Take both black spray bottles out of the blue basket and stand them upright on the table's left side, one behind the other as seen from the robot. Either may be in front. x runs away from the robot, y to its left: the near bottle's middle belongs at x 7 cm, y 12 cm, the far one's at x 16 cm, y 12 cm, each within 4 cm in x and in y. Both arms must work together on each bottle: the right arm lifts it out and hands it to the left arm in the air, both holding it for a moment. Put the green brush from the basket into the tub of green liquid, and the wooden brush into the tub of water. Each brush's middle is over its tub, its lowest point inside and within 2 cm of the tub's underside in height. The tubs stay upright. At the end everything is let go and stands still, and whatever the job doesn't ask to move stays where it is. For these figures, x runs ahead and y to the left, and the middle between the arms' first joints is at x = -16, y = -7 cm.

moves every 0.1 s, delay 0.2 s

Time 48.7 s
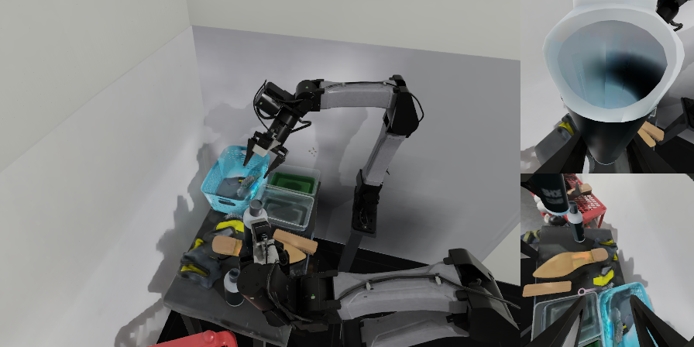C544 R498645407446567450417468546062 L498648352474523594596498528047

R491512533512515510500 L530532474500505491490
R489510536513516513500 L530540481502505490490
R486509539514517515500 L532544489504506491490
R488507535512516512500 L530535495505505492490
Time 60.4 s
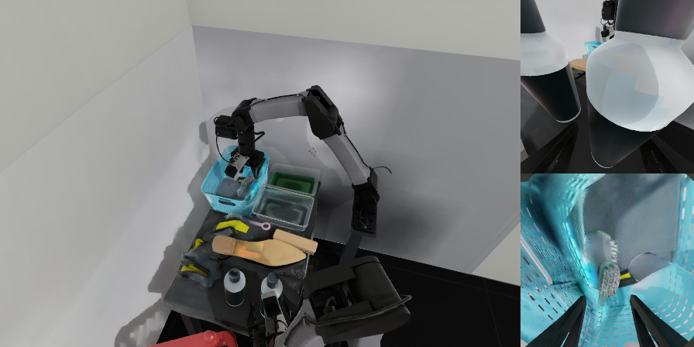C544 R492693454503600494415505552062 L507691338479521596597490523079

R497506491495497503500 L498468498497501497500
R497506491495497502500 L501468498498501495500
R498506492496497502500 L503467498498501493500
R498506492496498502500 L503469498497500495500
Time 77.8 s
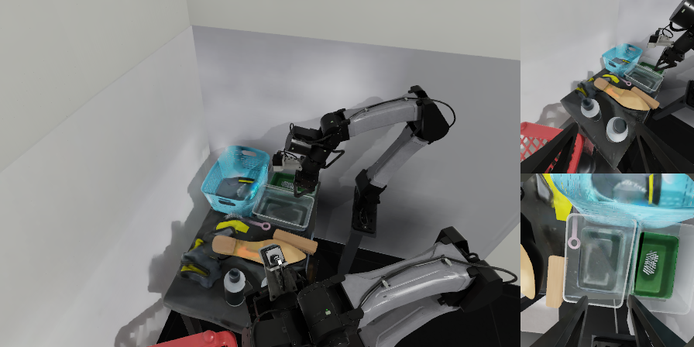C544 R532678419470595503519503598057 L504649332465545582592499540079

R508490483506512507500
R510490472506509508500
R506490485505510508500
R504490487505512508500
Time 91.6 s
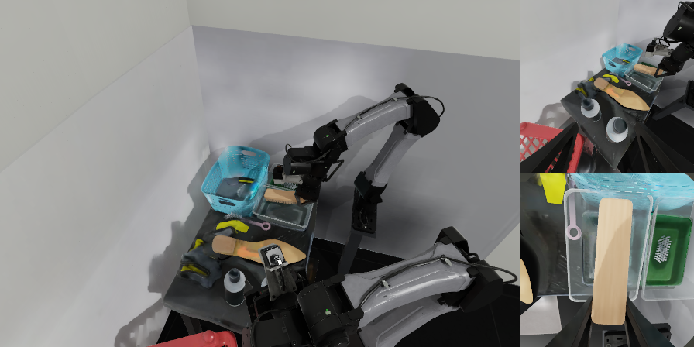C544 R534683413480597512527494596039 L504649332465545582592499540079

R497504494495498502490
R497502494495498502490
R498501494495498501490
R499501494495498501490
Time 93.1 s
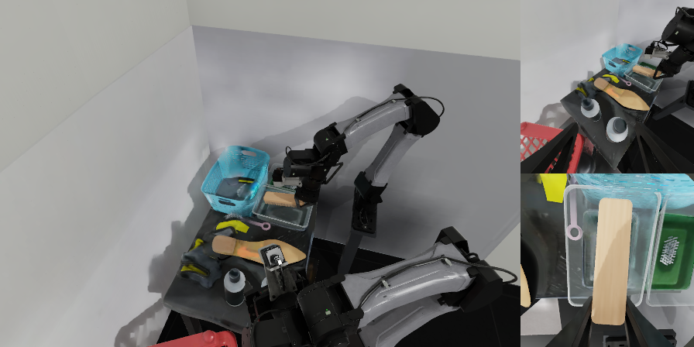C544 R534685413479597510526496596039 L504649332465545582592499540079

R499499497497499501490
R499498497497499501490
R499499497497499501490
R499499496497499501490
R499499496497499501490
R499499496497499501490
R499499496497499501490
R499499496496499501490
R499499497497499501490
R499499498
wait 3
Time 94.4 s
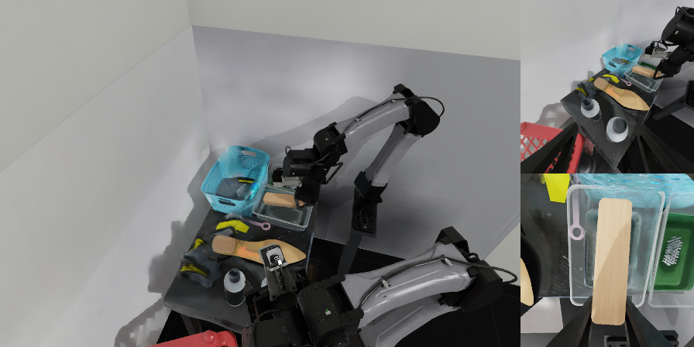C544 R534685412478597508526497597039 L504649332465545582592499540079

R500507499
R500515499
R500522500
R498524499
R495521499
R494517498
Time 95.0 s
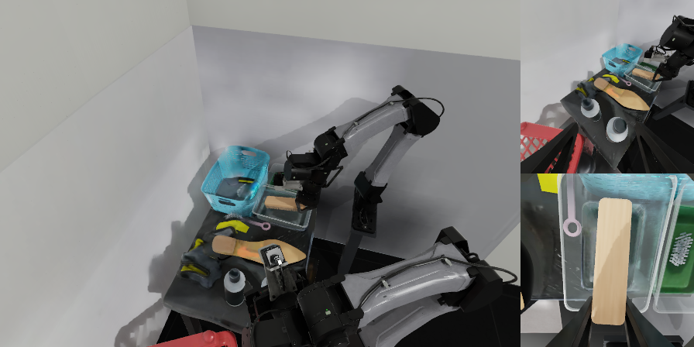C544 R535689412479597508525498597039 L504649332465545582592499540079

R493514498
R494513499
R496510499
R498506499
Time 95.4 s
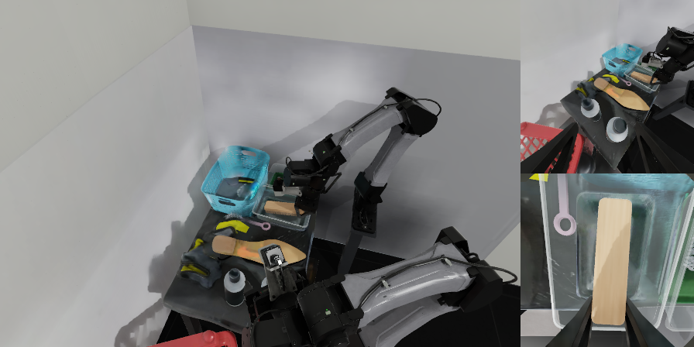C544 R535695412479597508525498597039 L504649332465545582592499540079

R501504500
R502504500
R502504500500500498518
R502504500500500498518
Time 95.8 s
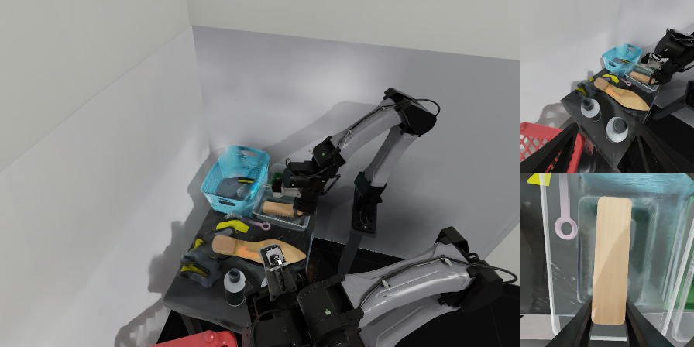C544 R533697412476597507525499597038 L504649332465545582592499540079

R502504500500500498517
R502503500
R502503500
R502503500
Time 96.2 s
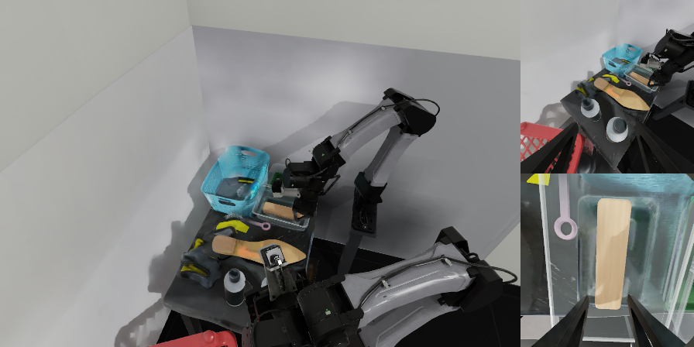C544 R533697412476597507525499597055 L504649332465545582592499540079

R502490500
R502477500
R502457500
R502440499
R509430499
R518430500500500497500
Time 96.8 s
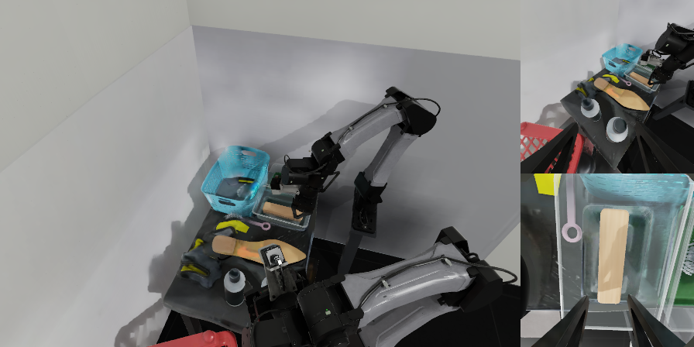C544 R531691412476597507525499597055 L504649332465545582592499540079

R525443501501500494500
R527455501501500493500
R525475501501500493500
R521486501501501494500
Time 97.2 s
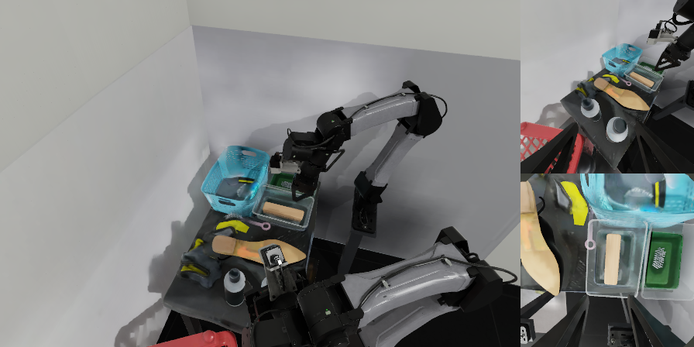C544 R530670411472596506525501597055 L504649332465545582592499540079

R516492500501501496500
R511491499
R508490499
R506490500
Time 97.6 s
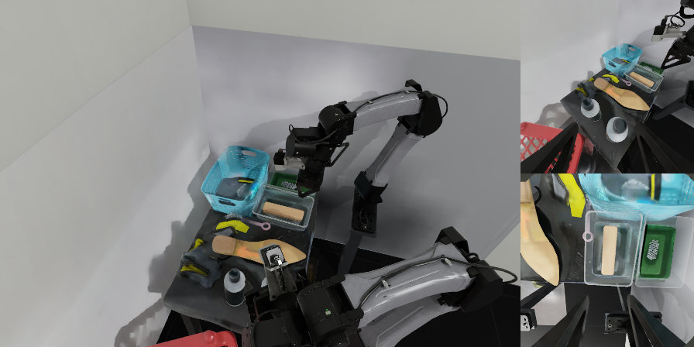C544 R534668411477597507525499597055 L504649332465545582592499540079

R506490499
R505490499
R505490499
R505490499
R505490499
R505490499
R505491500
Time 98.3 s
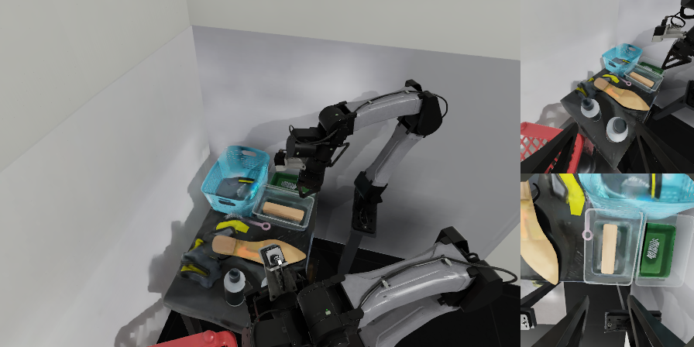C544 R535668411478597507525499597055 L504649332465545582592499540079

R504494500
R503497501
hold
hold
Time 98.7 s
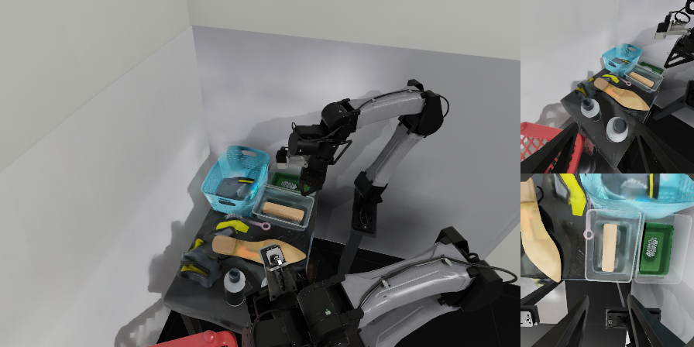C544 R536666411477597507525499597055 L504649332465545582592499540079

hold
hold
hold
hold
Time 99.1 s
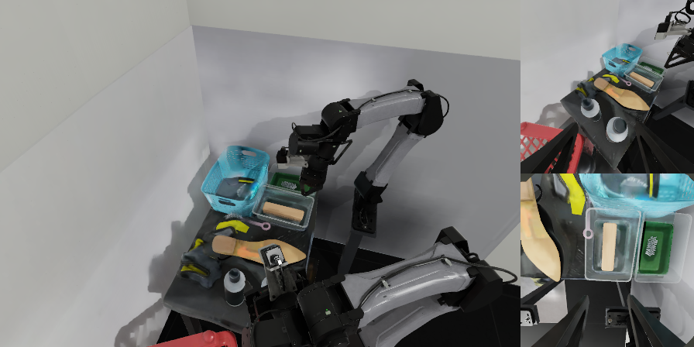C544 R536666411477597507525499597055 L504649332465545582592499540079

hold
hold
hold
hold
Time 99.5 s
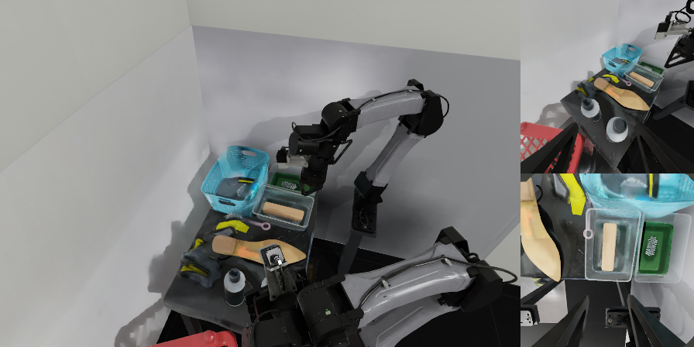C544 R536665411477597507525499597055 L504649332465545582592499540079

hold
hold
hold
hold
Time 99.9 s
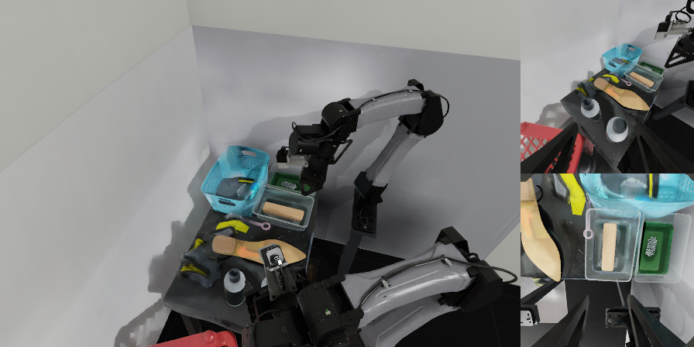C544 R536665411477597507525499597055 L504649332465545582592499540079

done
